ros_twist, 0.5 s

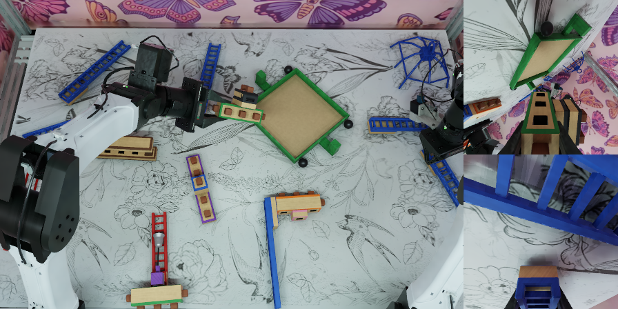R 364 -457 22, -17 -7 -98, 38 -93 0, 31. L 431 22 124, 18 -82 -54, 79 -21 57, 31. Camera 3 2 866, 40 0 -92, 0 -100 0

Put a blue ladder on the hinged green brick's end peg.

right_twist: {linear: {x: 0.028, y: 0.092, z: 0.181}, angular: {x: 0.14, y: -0.59, z: 0.14}}
right_gripper: {position: 0.000}
left_twist: {linear: {x: -0.111, y: -0.006, z: 0.175}, angular: {x: -0.09, y: -0.09, z: -0.10}}
left_gripper: {position: 0.000}
